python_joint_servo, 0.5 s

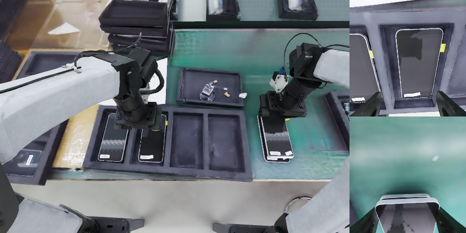R joints -11 114 76 -51 0 -9, 359 -298 31, 3 -1 -100, -3 -100 1, 76. L joints -21 97 67 -58 3 -20, 278 113 78, 1 -5 -100, -3 -100 5, 74. Camera 54 2 572, 47 4 -88, 5 -100 -2
right.servo_j([-0.187, 1.988, 1.334, -0.886, 0.003, -0.157])
right.gripper.move(0.076)
left.servo_j([-0.366, 1.699, 1.162, -1.007, 0.049, -0.343])
left.gripper.move(0.074)

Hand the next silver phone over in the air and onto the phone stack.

right.servo_j([-0.179, 1.984, 1.308, -0.886, -0.011, -0.157])
right.gripper.move(0.092)
left.servo_j([-0.398, 1.746, 1.122, -0.938, 0.068, -0.398])
left.gripper.move(0.073)
